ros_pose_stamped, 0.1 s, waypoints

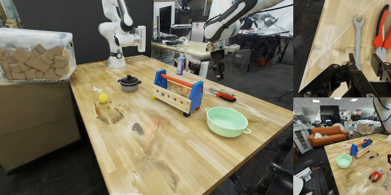R 598 -272 88, -33 -4 -94, -16 99 1, 34. Camera 217 594 426, 69 -53 -49, -61 -79 -1
pose: {position: {x: 0.5977, y: -0.2724, z: 0.0884}, orientation: {x: 0.079, y: -0.982, z: 0.008, w: 0.169}}
gripper: {position: 0.0337}

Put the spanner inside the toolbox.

pose: {position: {x: 0.6041, y: -0.2705, z: 0.0823}, orientation: {x: 0.067, y: -0.982, z: 0.010, w: 0.176}}
gripper: {position: 0.0333}
